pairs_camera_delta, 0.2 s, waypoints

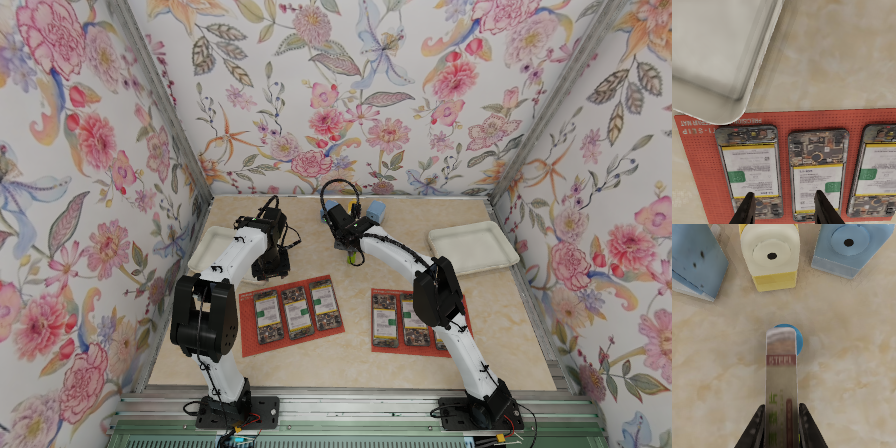R 55 56 1026, 8 7 99, 99 13 -9, 18. L -182 155 911, -2 58 82, 97 -17 15, 38. Camera 913, 1 -63 -78

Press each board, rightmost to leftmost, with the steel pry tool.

R: position x=+3 y=+0 z=+17 rotation rx=+0.9 ry=+0.7 rz=-0.2 grip=-13 | L: position x=+0 y=+0 z=+0
